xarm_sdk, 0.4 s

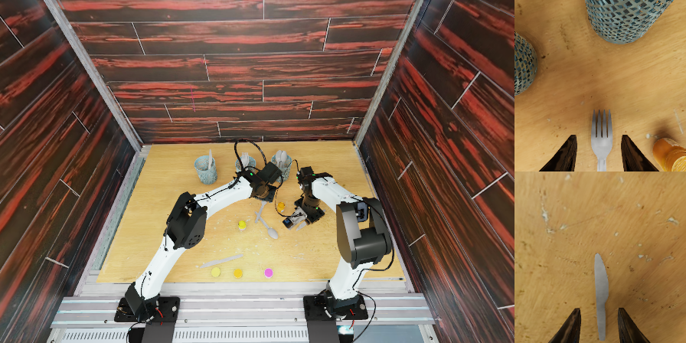R 298 -248 49, -2 -1 -100, 84 54 -2, 35. L 423 -89 47, 44 -15 -89, -35 -94 -1, 41. Camera -114 -63 881, 62 1 -78, -1 -100 -1
right.set_servo_cartesian([298.4, -248.0, 49.2, -178.8, -0.2, 122.7])
right.set_gripper_position(326)
left.set_servo_cartesian([422.9, -89.1, 46.7, -179.2, -27.6, -20.9])
left.set_gripper_position(381)

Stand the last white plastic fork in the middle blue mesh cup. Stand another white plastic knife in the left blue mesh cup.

right.set_servo_cartesian([298.8, -247.3, 14.8, -179.4, 0.2, 123.7])
right.set_gripper_position(331)
left.set_servo_cartesian([423.2, -91.2, 14.6, -179.6, -28.6, -20.6])
left.set_gripper_position(390)
